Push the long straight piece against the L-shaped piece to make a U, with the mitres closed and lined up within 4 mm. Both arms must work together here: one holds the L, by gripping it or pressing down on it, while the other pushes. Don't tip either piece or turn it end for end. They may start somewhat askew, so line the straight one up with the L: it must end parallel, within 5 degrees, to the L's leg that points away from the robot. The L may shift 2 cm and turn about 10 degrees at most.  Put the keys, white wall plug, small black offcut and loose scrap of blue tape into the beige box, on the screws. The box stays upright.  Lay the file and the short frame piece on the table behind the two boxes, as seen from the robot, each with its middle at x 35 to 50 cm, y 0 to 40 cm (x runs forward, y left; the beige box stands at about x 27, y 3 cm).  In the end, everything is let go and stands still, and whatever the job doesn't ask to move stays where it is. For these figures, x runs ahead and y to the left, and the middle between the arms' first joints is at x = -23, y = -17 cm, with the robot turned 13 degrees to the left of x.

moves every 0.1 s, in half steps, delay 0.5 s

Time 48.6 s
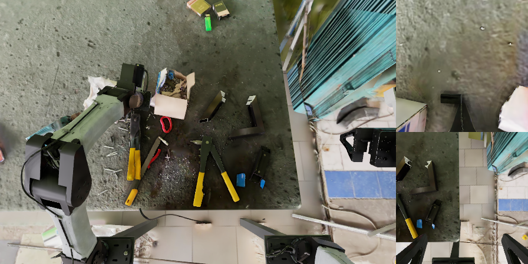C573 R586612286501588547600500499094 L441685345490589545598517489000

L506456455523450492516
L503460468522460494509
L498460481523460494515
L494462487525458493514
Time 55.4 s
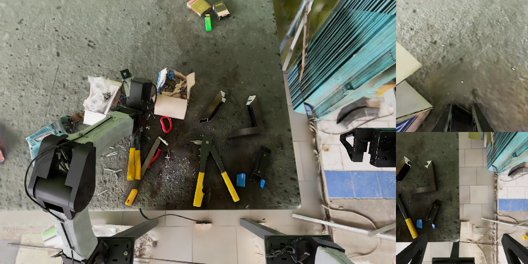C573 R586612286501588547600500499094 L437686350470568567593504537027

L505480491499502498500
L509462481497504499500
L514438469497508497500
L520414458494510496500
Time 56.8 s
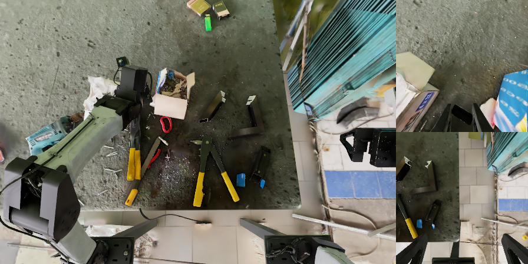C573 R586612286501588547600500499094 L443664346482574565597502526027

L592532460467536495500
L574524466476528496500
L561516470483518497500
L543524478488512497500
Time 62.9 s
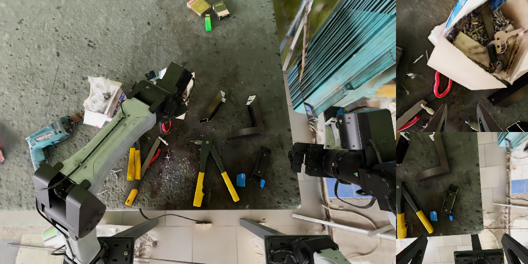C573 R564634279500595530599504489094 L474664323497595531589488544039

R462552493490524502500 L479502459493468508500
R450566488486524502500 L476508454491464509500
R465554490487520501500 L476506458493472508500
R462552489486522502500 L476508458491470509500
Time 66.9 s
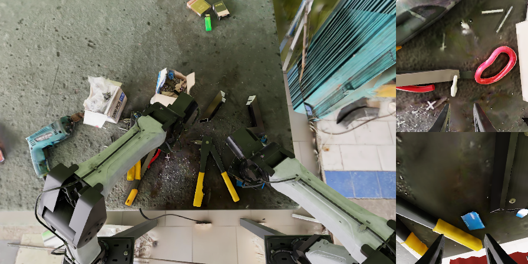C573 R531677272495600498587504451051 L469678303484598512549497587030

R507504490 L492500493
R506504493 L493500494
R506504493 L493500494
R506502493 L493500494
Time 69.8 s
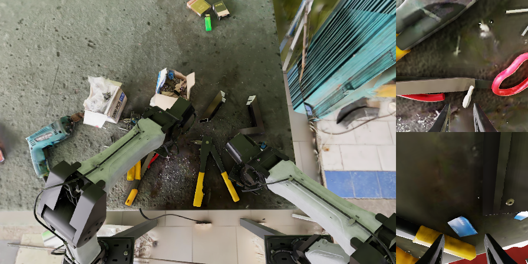C573 R533683268498600493587498450051 L466683301482598508547501588030

R502514508 L503522505
R502508508 L503520505
R502502508 L503520505
R502502508 L502520504
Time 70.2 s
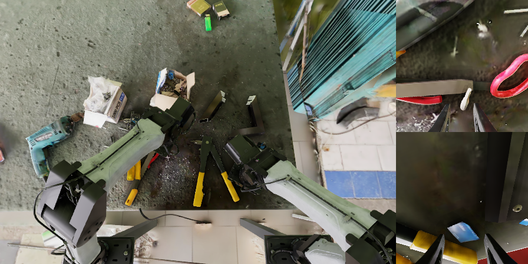C573 R533685268498600494587499450051 L466684301483598509547500588030

R503502505 L502520504
R503502505 L502520504
R503502505 L502520504
R503502505 L502520504
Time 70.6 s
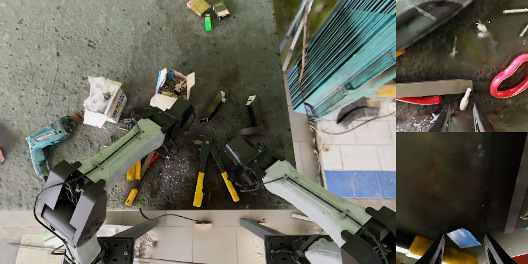C573 R532687268498600494587499450051 L466684301483598509547500588030

R503502505 L502518504
R503502505 L502512504
R503502505 L501504502
R503500503 L501500502
hold
R503500501500502500495 L501500502500502500495
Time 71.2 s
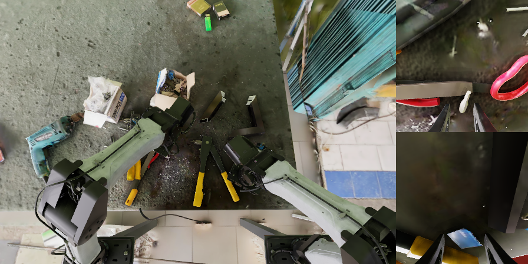C573 R532687269498600494587499450051 L466685302484598508546500589030

R503500501500502500495 L501500502500502500495
R501500502500502500494 L501500502500502500494
R501500502500500500494 L501500502500502500494
R501500502500500500494 L501500502500502500494
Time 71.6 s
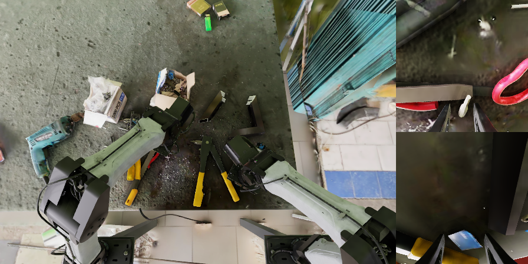C573 R533687269499600496587499450051 L467686302484598507546501589030

R501500502500500500494 L500500500500502500494
R501500502500500500494 L501500502500500500494
R501500502500500500494 L500500500500500500494
R501500502500500500494 L500500500500500500494
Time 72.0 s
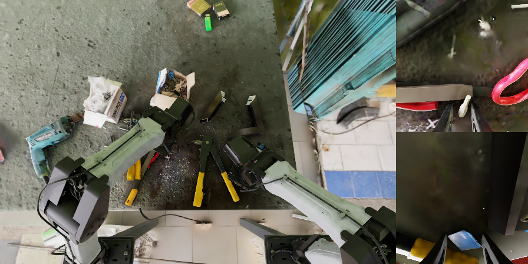C573 R533687269499600496586499450044 L467686302485599508546500589023

R501500502500500500494 L500500500500500500495
R501500502500500500494 L500500500500500500495
R501500502500500500494 L500500500500500500495
R501500502500500500494 L500500500500500500495
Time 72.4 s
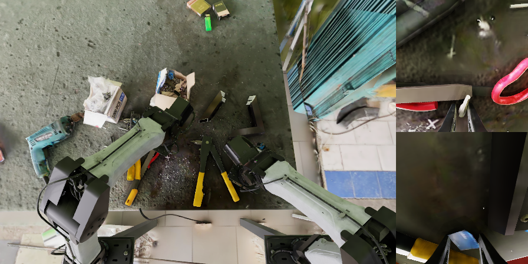C573 R533687269499600496586499450037 L467686302485599508546500589015

R501500502500500500494 L500500500500500500495
R500500500500500500494 L500500500502500499495
R500500500500500500494 L500500500500500500507
R500500500500500500495
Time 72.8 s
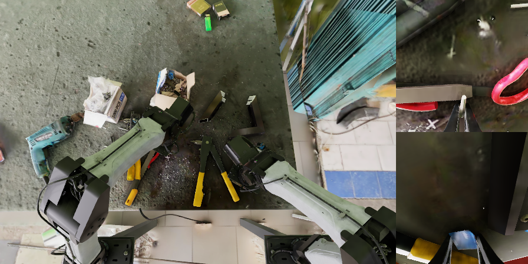C573 R533687269499600496586499450032 L467686302485599508546500589008

R501500502500500500507
hold
hold
hold
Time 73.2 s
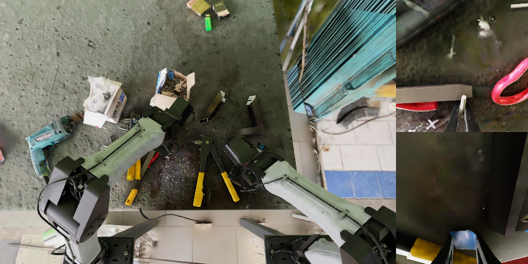C573 R533687269499600495586499450029 L467686302485599508546500589008

hold
R500476500 L500476500503506501500
R500454500 L500452500504512500500
R498428505 L502426510507518501500
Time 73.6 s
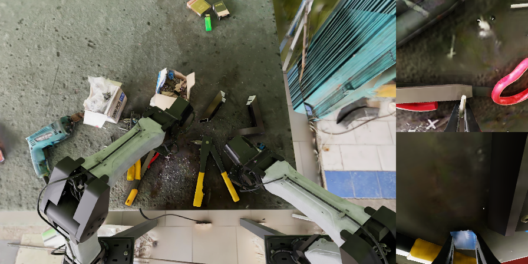C573 R533687269499600495586499450028 L467686302485599508546500589008

R495406513 L503400521510522502500
R492406521508494503500 L508392536514528502500
R495418522512486501500 L506398541517532503500
R501436522519476498500 L498416538517540508500
R500446524527466496500 L495428537518548510500
R497448532534460498500 L496430544520552510500
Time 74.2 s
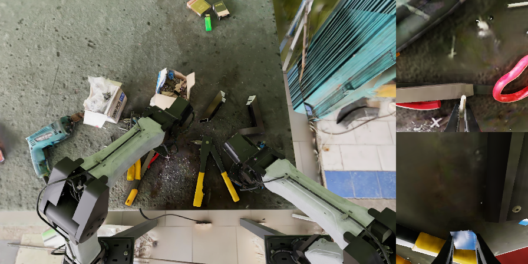C573 R532683270500600494586498450028 L467684302484598507551502586008

R490446540537456498500 L500424553524554509500
R481446550539454499500 L507416567528556504500
R478446557542454500500 L510412575530556504500
R472442564546452503500 L510410579532556503500
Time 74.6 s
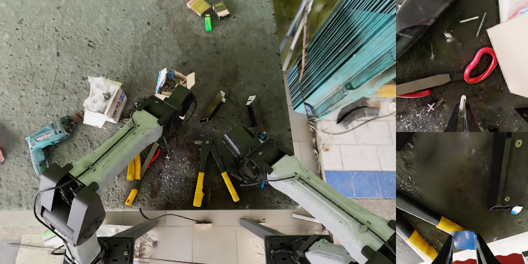C573 R531673274499600500589501455028 L469674308487598515564497577008

R469438567548452504500 L512412578533558505500
R467436568548452504500 L512418574531558505500
R469438567547452502500 L516420572531558505500
R468440565547452502500 L517422571530558504500
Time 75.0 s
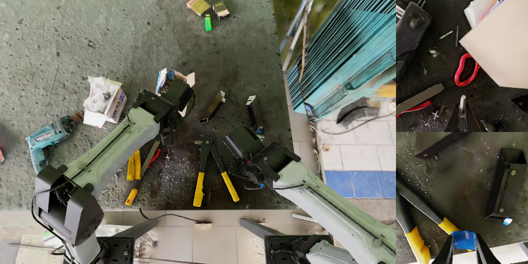C573 R531669278501599512596502473028 L469670313488597522581497558008

R470440564547452502500 L520428568529558502500
R472440564546452503500 L524430575529558502500
R474440563546454503500 L528432584529558500500
R476442557542460505500 L531446591529556500500
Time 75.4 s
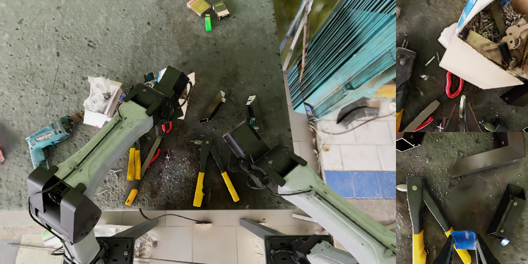C573 R528664286497596529600505494028 L470663322493594532594495534008

R477446550538464507500 L531472587525554502500
R476450540532470507500 L528500566519546502500
R478454530526476508500 L529508553516540501500
R479458521520484510500 L529506544517532499500
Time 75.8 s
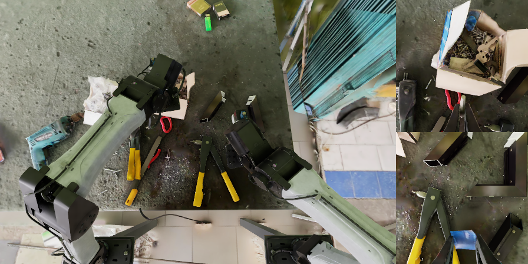C573 R525659293489590543598503518028 L471657331501591541600496507008

R482462513516488510500 L527502545520528495500
R484464509514492511500 L526506543520522495500
R485466507512494512500 L522516538518520496500
R487466506512494512500 L519514531514514496500
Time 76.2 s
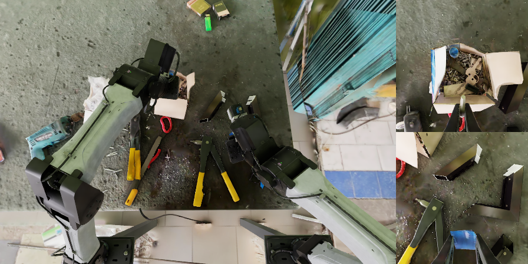C573 R524657299484584552595498532028 L473656341510588546599498484008

R487466506510496513500 L518512529514512496500
R487466506509496511500 L518506529513510494500
R485468507509496511500 L517504527513510494500
R487468506509496511500 L515502524511508495500
